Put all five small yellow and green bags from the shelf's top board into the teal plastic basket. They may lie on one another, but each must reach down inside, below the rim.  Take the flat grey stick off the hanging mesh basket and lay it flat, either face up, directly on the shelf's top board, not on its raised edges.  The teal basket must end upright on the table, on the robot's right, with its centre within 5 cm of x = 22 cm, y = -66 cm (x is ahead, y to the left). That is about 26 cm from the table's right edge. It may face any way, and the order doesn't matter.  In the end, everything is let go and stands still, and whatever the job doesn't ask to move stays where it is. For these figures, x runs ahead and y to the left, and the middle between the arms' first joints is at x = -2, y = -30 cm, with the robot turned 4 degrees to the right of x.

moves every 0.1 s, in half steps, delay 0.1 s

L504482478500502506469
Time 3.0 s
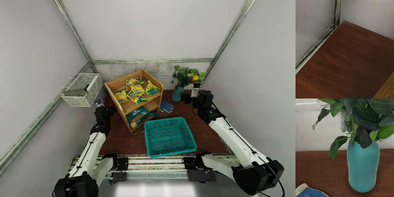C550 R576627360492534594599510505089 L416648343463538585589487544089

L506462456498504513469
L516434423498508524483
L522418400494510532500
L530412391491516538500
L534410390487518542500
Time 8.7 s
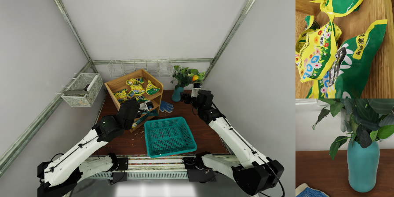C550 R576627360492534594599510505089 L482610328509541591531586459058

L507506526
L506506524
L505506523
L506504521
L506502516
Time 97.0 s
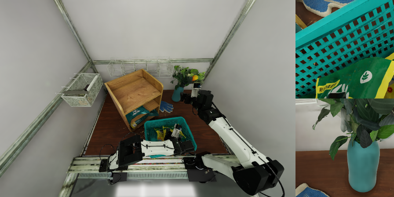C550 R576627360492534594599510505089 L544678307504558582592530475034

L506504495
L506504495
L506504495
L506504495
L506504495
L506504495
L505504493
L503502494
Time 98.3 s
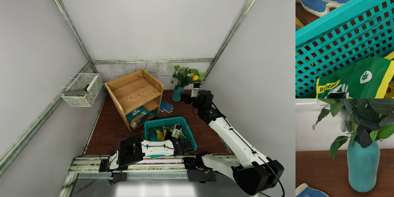C550 R576627360492534594599510505083 L544678307504557582592530474035

R500500500500500500483 L501498499500500500526
hold
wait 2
L499480484
L498462472501498499500
L493434471503496497500
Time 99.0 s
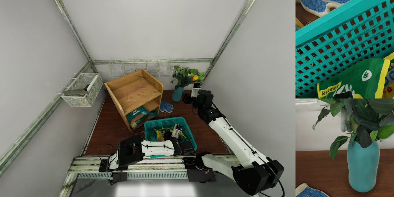C550 R576627360492534594599510505060 L544678307505557582592530474062

L484412480506492495500
L471398492509490495500
L470414500507490496500
L463404510507490493500
L458396517509488492500
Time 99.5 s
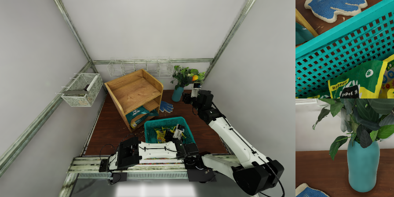C550 R576627360492534594599510505060 L544668304502556583592531477062

L454386524510488490500
L460398521510490490500
L452400531510488490500
L446402536510486490500
L440396542510484490500
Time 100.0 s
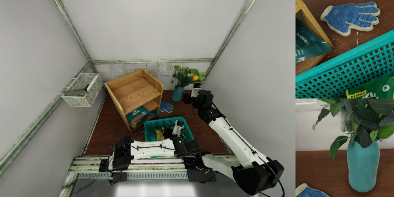C550 R576627360492534594599510505060 L539655306500552585594530481062

L449408533510486490500
L443406533510488490500
L438408533512488492500
L432402538512486492500
L442412532512488492500
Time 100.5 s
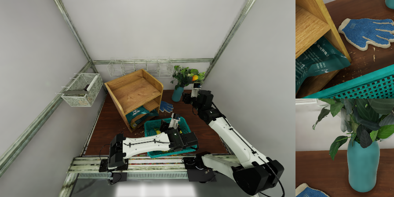C550 R576627360492534594599510505060 L532643312496549587596528489062

L439412532512488492500
L432414530512488495500
L425406534512486495500
L434416529510488493500
L431414526512488495500
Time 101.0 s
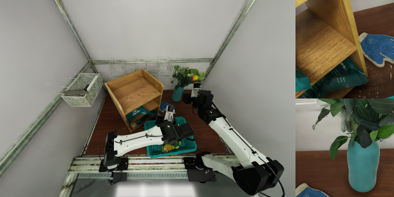C550 R576627360492534594599510505060 L523631318491544589597525498062

L425418525512486495500
L418412529512484495500
L430424524512486495500
L424422521512486495500
L420422519512486495500
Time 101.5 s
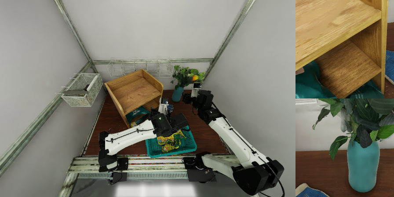C550 R576627360492534594599510505060 L514621324484540590597522507062

L410418523512484495500
L423426517510486493500
L420426514510486493500
L417428514510484493500
L407426518510482493500
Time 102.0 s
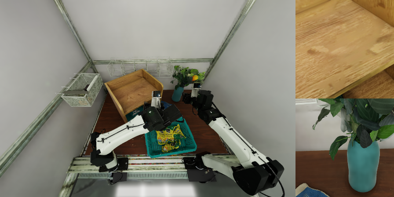C550 R576627360492534594599510505060 L503611328478536591597519516062

L419434512510484493500
R502508490494498500500 L418434508512484492500
R505514482489498497500 L413434506513482493500
R507522472483496497500 L403430510512478492500
R508516473486498497500 L418438505510482493500
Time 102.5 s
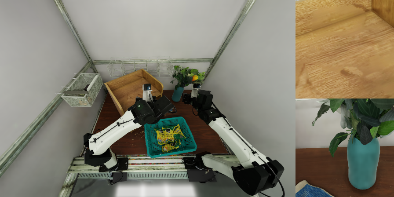C550 R576628360492537593599510505060 L491603333469533589595516527062

R511516462483496497500 L415438502512482492500
R510522452479494495500 L412444502512480492500
R514528444472494493500 L399438506513476491500
R510522452478494493500 L416444501512482492500
R510524449475494493500 L414446498512480492500
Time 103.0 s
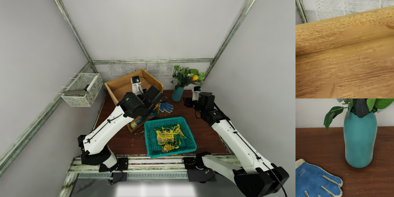C550 R578634353491548587600508505060 L477595337458530586591510541062

R512526445473492495500 L411448498512478492500
R514528438470492495500 L398446502513474491500
R509518448478494496500 L417458498510480493500
R506520445476492495500 L418466497509478495500
R509522442473492495500 L414466498510476493500
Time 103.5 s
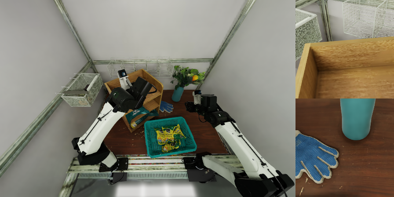C550 R581639345491561579600507507060 L463589339448527581585505553062

R514526435469492493500 L398464502512470492500
R511518447476494495500 L419472498510476493500
R509518442476492495500 L421478497507476493500
R510522437473492495500 L419484498507476493500
R513524431469492493500 L404488502506470495500
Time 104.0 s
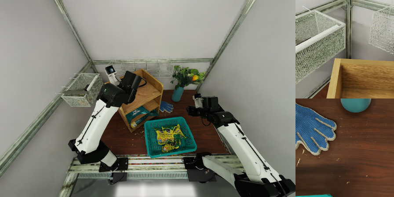C550 R583644335491573567600505509060 L447585341435526571574501567062

R509516445476494495500 L431494502503478494500
R511518441475494496500 L435500500503480494500
R514522435472494496500 L432506503500478494500
R516526426468492494500 L414514504500472494500
R509518440475492496500 L436514505500480494500
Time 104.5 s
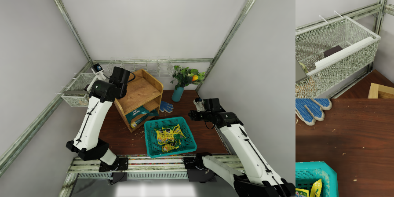C550 R586649325492583555599503510060 L431585341422526558560500580062

R508520435473492495500 L439518502499480493500
R510522431472492496500 L436522502499480493500
R513526425470494495500 L422526501498474491500
R511520435475494496500 L436522499499480493500
R510522437475494496500 L449520498500484492500
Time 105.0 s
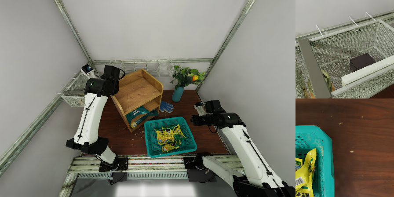C550 R588653316493591542599502512060 L415588341413527542544503590062

R508524441475494496500 L458518496500488492500
R508524444475496496500 L458518496500488492500
R506524448476496498500 L463520496499490493500
R508522452479496498500 L470518497499492493500
R506520456482496498500 L476518498499494493500
